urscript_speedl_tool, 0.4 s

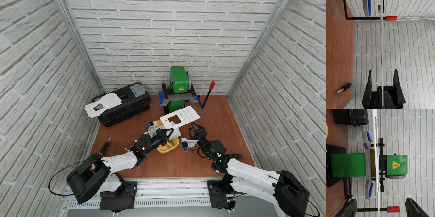R 183 663 387, -45 -1 89, 1 -100 -1, 61. L 68 668 364, 81 -1 59, -1 -100 -1, 2. Camera 900, 2 79 62, 100 -3 0

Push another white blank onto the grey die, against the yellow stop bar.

speedl(in_tool([0.000, -0.006, 0.018, 0.02, 0.00, -0.01]), a=5) # right
rq_move(84) # right
speedl(in_tool([0.000, 0.000, 0.000, 0.00, 0.00, 0.00]), a=5) # left
rq_move(255) # left
